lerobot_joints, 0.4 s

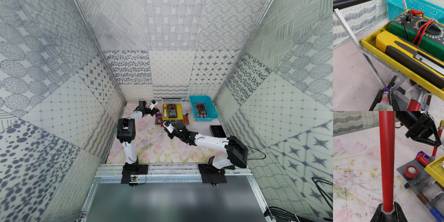R joints 55 85 49 9 1 -6, 266 59 177, 53 71 -46, 82 -56 9, 14. L joints -5 115 83 -8 49 24, 501 139 146, 43 -80 -43, -83 -53 17, 10. Camera -113 57 887, 63 -1 -77, -1 -100 0
{"right_j1.pos": 54.9, "right_j2.pos": 85.1, "right_j3.pos": 49.4, "right_j4.pos": 9.1, "right_j5.pos": 1.4, "right_j6.pos": -6.1, "right_grip.pos": 15, "left_j1.pos": -4.7, "left_j2.pos": 115.3, "left_j3.pos": 82.5, "left_j4.pos": -7.7, "left_j5.pos": 48.9, "left_j6.pos": 23.9, "left_grip.pos": 11}

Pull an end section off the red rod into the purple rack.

{"right_j1.pos": 54.9, "right_j2.pos": 85.1, "right_j3.pos": 49.4, "right_j4.pos": 9.1, "right_j5.pos": 1.4, "right_j6.pos": -6.1, "right_grip.pos": 0, "left_j1.pos": -6.2, "left_j2.pos": 115.4, "left_j3.pos": 86.4, "left_j4.pos": -16.3, "left_j5.pos": 42.7, "left_j6.pos": 27.4, "left_grip.pos": 0}
